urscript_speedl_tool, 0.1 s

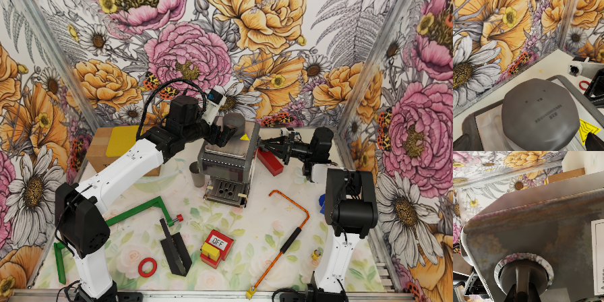R 132 658 576, -96 0 27, -6 97 -23, 10. L -15 563 583, 64 40 65, 71 0 -70, 95. Camera 883, 0 77 64, 100 1 0

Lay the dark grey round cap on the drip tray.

speedl(in_tool([0.000, 0.000, 0.000, 0.00, 0.00, 0.00]), a=5) # right
rq_move(244) # right
speedl(in_tool([0.006, -0.013, 0.081, -0.46, 0.01, 0.15]), a=5) # left
rq_move(0) # left
